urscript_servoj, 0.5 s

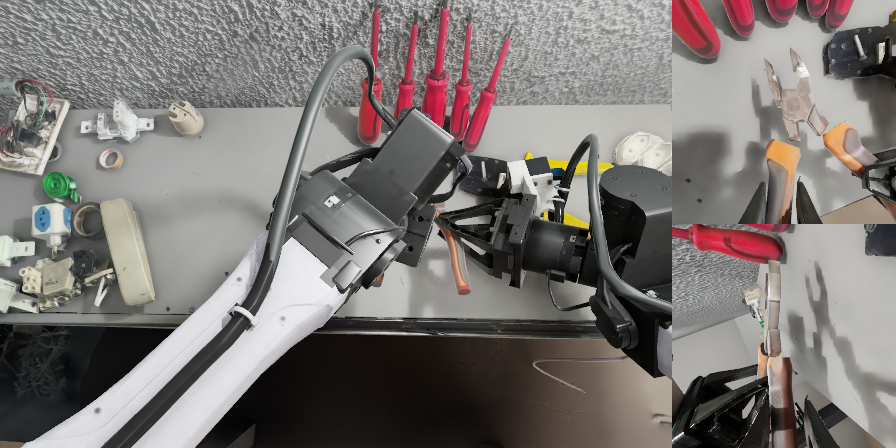R joints 15 116 57 20 -52 72, 402 -59 83, 25 89 -37, -34 -28 -90, 23. L joints -37 125 104 -49 0 -20, 407 10 86, 29 -19 -94, -29 -95 11, 19. Camera 271 37 629, 22 6 -97, 7 -100 -5
servoj([0.2701, 2.0247, 0.9990, 0.3494, -0.9064, 1.2632]) # right
rq_move(192) # right
servoj([-0.6447, 2.1833, 1.8085, -0.8469, -0.0070, -0.3577]) # left
rq_move(201) # left

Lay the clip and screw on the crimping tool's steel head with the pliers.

servoj([0.2721, 2.0200, 1.0017, 0.3373, -0.9027, 1.2528]) # right
rq_move(138) # right
servoj([-0.6477, 2.1806, 1.8039, -0.8427, -0.0011, -0.3544]) # left
rq_move(255) # left
